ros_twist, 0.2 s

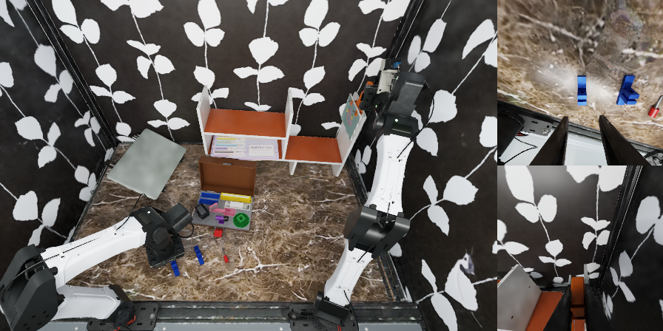R 545 -444 460, 98 -3 -17, -3 -100 -1, 16. L 149 175 72, -1 1 -100, 44 -90 -1, 44. Camera -131 -64 882, 65 -1 -76, 0 -100 2

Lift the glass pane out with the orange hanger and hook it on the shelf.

right_twist: {linear: {x: -0.002, y: -0.004, z: 0.003}, angular: {x: -0.03, y: 0.00, z: 0.01}}
right_gripper: {position: 0.000}
left_twist: {linear: {x: 0.000, y: 0.000, z: 0.000}, angular: {x: 0.00, y: 0.00, z: 0.00}}
left_gripper: {position: 0.044}
